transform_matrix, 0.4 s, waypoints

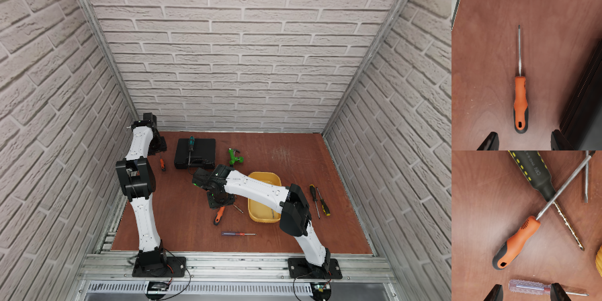R 219 65 113, 10 -4 -99, 25 -97 6, 41. L 499 396 111, 24 9 -97, 38 -92 1, 41. Camera -123 53 891, 63 0 -77, 1 -100 1
right matrix: 0.963 0.250 0.099 0.219 0.255 -0.966 -0.038 0.065 0.087 0.062 -0.994 0.113; gripper: 0.041
left matrix: 0.893 0.382 0.237 0.499 0.372 -0.924 0.088 0.396 0.252 0.010 -0.968 0.111; gripper: 0.041

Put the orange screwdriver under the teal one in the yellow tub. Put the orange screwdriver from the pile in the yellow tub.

right matrix: 0.964 0.235 0.124 0.227 0.244 -0.968 -0.062 0.059 0.106 0.090 -0.990 0.116
left matrix: 0.900 0.382 0.211 0.491 0.377 -0.924 0.066 0.394 0.220 0.021 -0.975 0.111; gripper: 0.040
